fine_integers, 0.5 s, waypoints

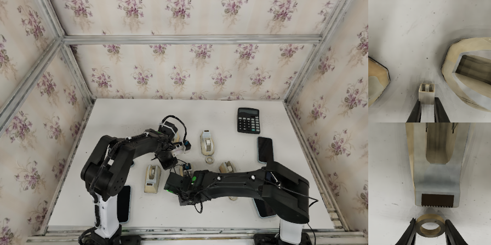R 174 22 32, 30 4 -95, 17 -98 1, 37. L 321 98 22, 8 -25 -96, -90 -44 3, 17. Camera -135 59 870, 64 -2 -77, -1 -100 1
17443,2161,3230,-30794,-2741,-4718,3660,32134,9803,2166,25094,-15652,3063,1705

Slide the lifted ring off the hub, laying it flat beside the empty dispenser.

17456,2224,1609,-30782,-2738,-4725,3412,32362,10589,1694,25545,-15759,2826,3720
